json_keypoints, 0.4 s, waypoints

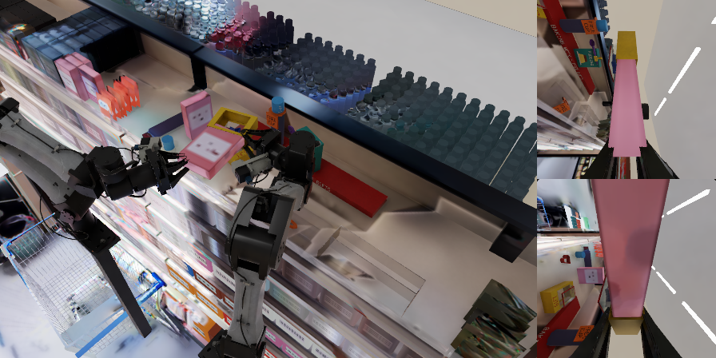R 368 13 285, -3 100 1, 0 -1 100, 36. L 223 64 286, 93 -38 0, 0 1 100, 21. Camera -190 -532 1023, 50 42 -75, 64 -77 0
{"right": {"points": [371.8, -107.0, 284.0, 367.8, 13.1, 256.6, 367.8, 12.8, 312.8]}, "left": {"points": [111.5, 109.4, 285.3, 222.6, 64.1, 306.2, 222.5, 63.7, 265.0]}}

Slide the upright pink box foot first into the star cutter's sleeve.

{"right": {"points": [373.0, -106.3, 281.4, 368.9, 13.6, 271.7, 369.0, 13.6, 291.7]}, "left": {"points": [118.9, 114.8, 279.7, 230.0, 69.5, 290.5, 230.0, 69.3, 270.5]}}
